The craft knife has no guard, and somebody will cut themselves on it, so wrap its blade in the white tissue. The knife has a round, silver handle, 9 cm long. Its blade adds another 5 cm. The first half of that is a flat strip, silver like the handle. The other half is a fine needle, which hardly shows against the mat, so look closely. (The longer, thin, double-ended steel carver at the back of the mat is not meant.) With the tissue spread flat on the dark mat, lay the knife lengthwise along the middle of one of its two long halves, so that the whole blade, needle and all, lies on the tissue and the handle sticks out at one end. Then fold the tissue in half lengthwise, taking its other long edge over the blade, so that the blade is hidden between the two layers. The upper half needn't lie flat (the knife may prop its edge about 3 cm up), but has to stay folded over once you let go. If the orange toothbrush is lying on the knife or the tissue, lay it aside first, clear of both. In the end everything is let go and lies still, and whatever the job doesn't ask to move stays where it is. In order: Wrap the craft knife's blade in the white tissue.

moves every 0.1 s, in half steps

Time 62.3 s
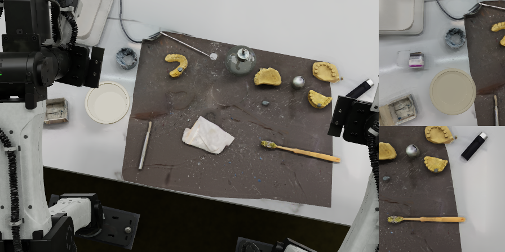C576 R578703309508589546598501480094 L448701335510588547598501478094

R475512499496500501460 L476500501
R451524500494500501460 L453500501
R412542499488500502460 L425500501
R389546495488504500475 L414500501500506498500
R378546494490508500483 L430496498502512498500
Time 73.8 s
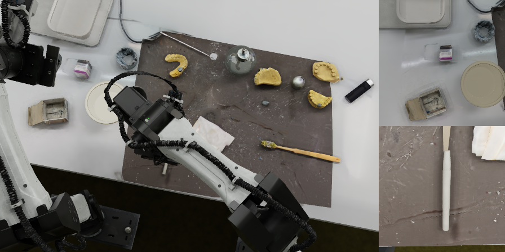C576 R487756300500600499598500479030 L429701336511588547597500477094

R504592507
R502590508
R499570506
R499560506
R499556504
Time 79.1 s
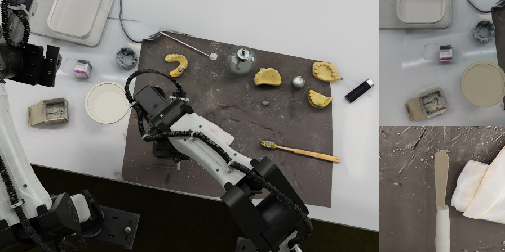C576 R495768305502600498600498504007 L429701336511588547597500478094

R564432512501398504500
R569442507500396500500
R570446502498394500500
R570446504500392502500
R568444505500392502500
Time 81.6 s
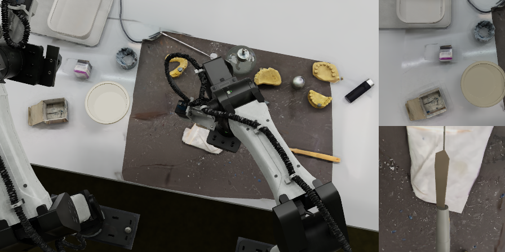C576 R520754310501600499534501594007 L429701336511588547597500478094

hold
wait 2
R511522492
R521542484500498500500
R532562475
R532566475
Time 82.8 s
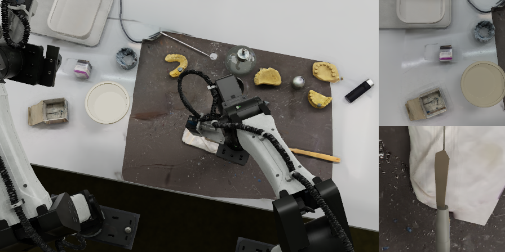C576 R526767306501600497533502594007 L429701336511588547597500478094

R502532502
R504534497
R503534495
R504538491
R504540491
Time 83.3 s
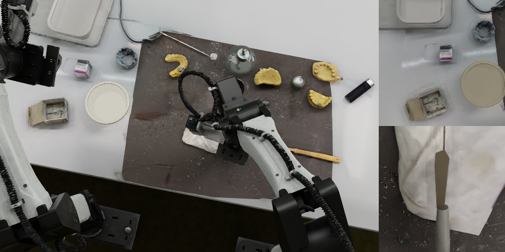C576 R526769307500600500533500594007 L429701336511588547597500478094

R506538491
R506534489
R504530491
R506528489
R506528487495498497500
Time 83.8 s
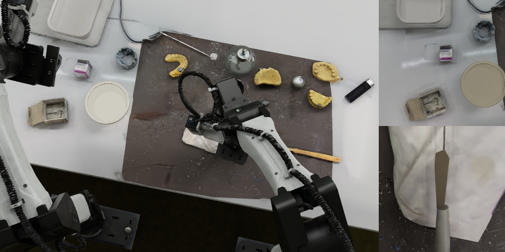C576 R526771307500600501533499594007 L429701336511588547597500478094

R506528487495498497524
R506524489495498497524
R503512495498498498516
R502504500
hold
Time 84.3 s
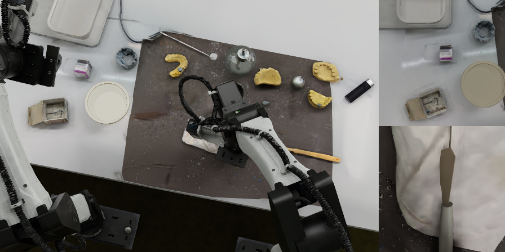C576 R526774306501600499532501595029 L429701336511588547597500478094

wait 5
R500478500
R500456500
R485428517500510500500
R467404537502520500500
R450398555504532501500
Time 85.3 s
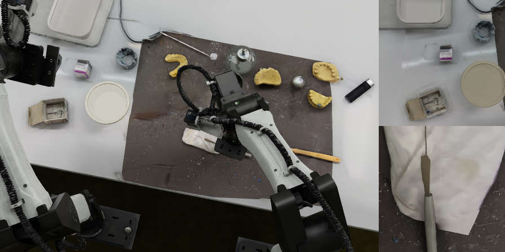C576 R524765311499600501536499593029 L429701336511588547597500478094

R443414552498540498500
R449446529489538496500
R458464514487534494500
R479476496489526494500
R488482490491516496500
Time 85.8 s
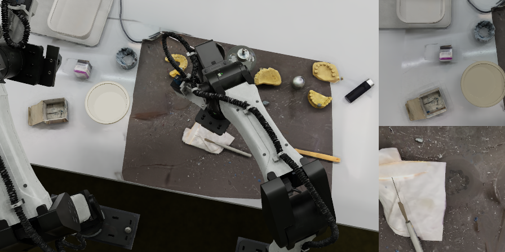C576 R516756320500600501552499585029 L429701336511588547597500478094

R493488487493510497500
R494492489495506497500
R491492494
R491492494
R491492496
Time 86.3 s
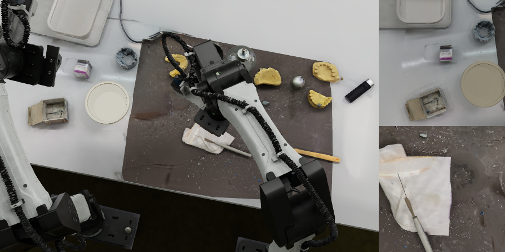C576 R515755319501600499555501584029 L429701336511588547597500478094

R495496497
hold
hold
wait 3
R499524506
R500548510
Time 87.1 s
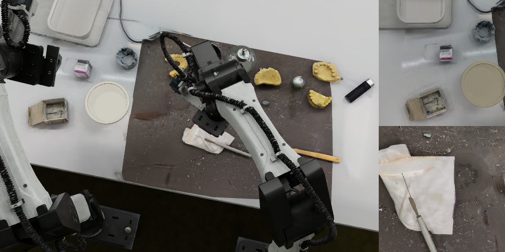C576 R515755319501600498555501583029 L429701336511588547597500478094

R500568512
R500576510
R500570512
R499546515505498503500
R499538515507498503500
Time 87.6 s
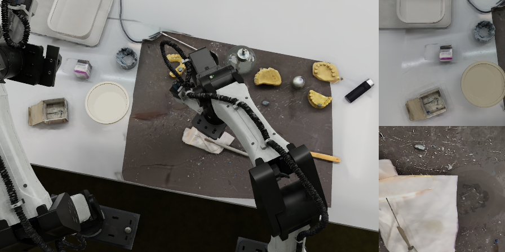C576 R515766319502600496555502583029 L429701336511588547597500478094

R500536510507498503500
R503538505
R505536503
R503532505
R503532505
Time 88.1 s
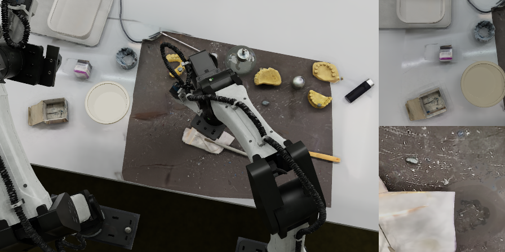C576 R514770320501600498555501583029 L429701336511588547597500478094

R505526503
R506528501
R506528501
R506526501
R506522501
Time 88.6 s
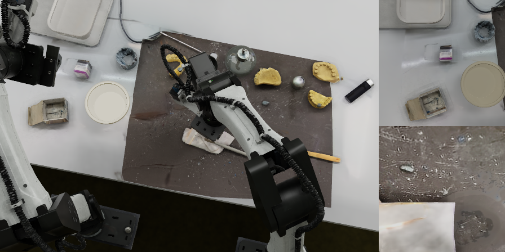C576 R514772320501600498555501583029 L429701336511588547597500478094

R506518501
R506514499
R506512499
R502506502500498500495
R502504502500498500495
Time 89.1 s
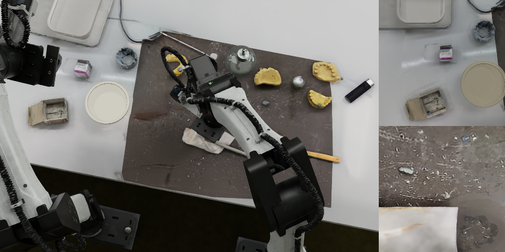C576 R514774320501600498555501584028 L429701336511588547597500478094

R502504500500498500495
R502504500500500500492
R502504500500500500495
R504502501500500500492
R504504501500502500492
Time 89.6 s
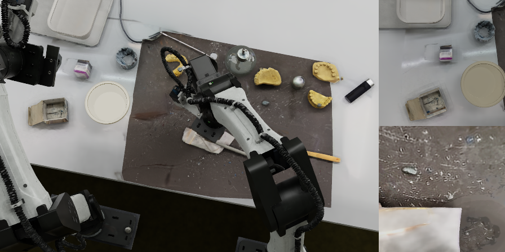C576 R514774320500600498554501584019 L429701336511588547597500478094

R504504501500502500492
R502502498500502498493
R502502498498502498494
R501502496498500500495
R499502496498500500495
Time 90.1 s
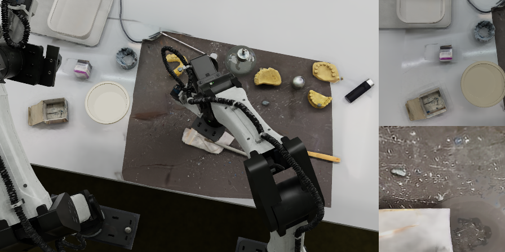C576 R515774321501600500554500584009 L429701336511588547597500478094

R499502496498500500495
R499500494498500500495
R499500496498500500495
R499500496498500500495
R499500496498500500506
R499500496
R499500496
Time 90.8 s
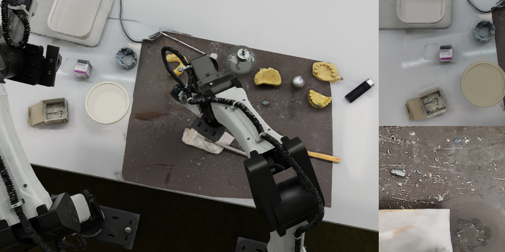C576 R515774320501600500554500584008 L429701336511588547597500478094

R499500496
R499500496
R499500496
R499500496
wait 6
R501490496
R501478496
R499470496502500500500
R499462496508500498500
R500456500518500498500
R500450502526500499500
R497446507536498499500
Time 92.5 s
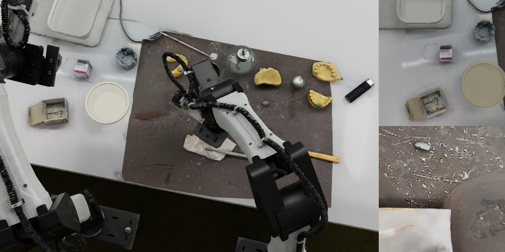C576 R516774315502600497554501584009 L429701336511588547597500478094

R492444522549498499500
R488444533555498499500
R487444539559498499500
R486444544559500499500
R486444544559500499500
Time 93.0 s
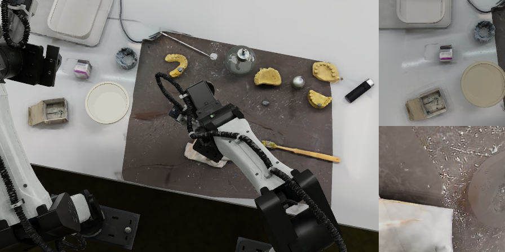C576 R516771311504599513549487586009 L429701336511588547597500478094

R486444544558502497500
R486444544561502498500
R484446542561500498500
R483444540563500498500
R481444540563502498500
